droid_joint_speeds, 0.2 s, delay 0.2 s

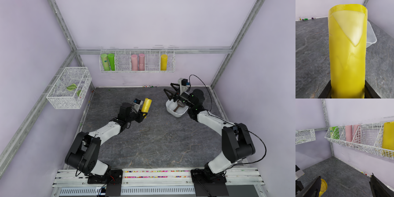R joints 16 94 59 42 -31 9, 443 -81 318, 66 74 10, 75 -65 -9, 71. L joints -23 86 45 11 24 -6, 366 81 147, 58 -67 -47, -62 -73 28, 42. Camera -118 58 896, 63 -1 -78, -1 -100 0

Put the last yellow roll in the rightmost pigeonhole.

[-0.04, 0.01, -0.26, 0.28, -0.44, 0.10, 0.22, 0.02, 0.32, 0.03, 0.78, 0.30, 0.07, 1.00]
